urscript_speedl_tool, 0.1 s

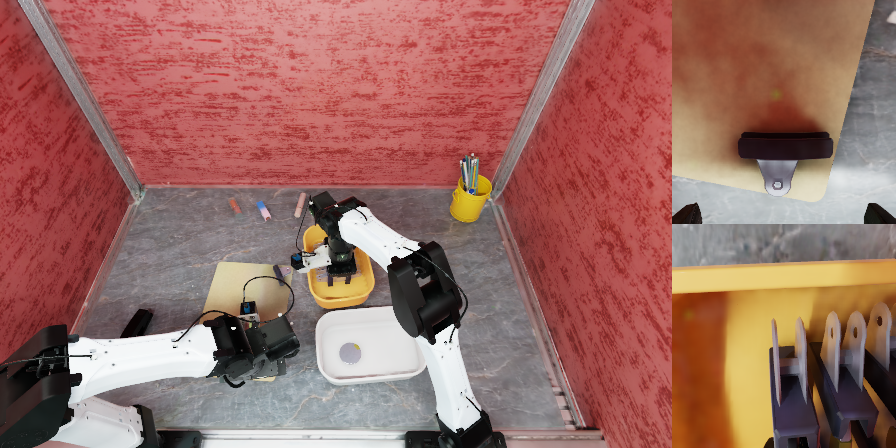R 11 820 516, -2 100 9, -14 -9 99, 7. L -166 819 287, -4 95 30, 99 0 14, 78. Camera 888, 0 77 63, 100 0 0

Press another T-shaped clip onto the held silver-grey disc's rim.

speedl(in_tool([-0.003, -0.003, 0.004, 0.00, 0.00, 0.00]), a=5) # right
rq_move(255) # right
speedl(in_tool([-0.002, 0.000, 0.003, 0.00, 0.00, 0.00]), a=5) # left
rq_move(33) # left
